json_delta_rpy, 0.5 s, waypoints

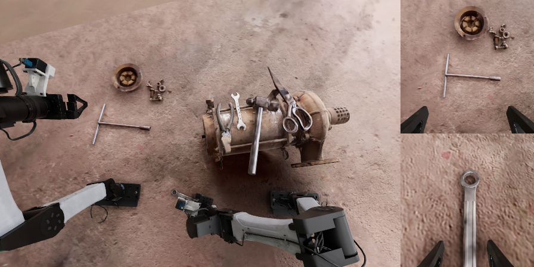R -27 50 15, 20 54 -81, 95 -31 3, 54. L 277 427 313, 48 0 -88, 0 -100 0, 95. Camera 82 3 774, 25 3 -97, 5 -100 -2

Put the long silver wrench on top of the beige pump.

{"right": {"position": {"x": 0.4, "y": 0.1, "z": 6.4}, "rotation": {"roll": -0.3, "pitch": -0.1, "yaw": -0.1}, "grip": 0.00}, "left": {"position": {"x": -0.1, "y": -0.1, "z": 0.0}}}
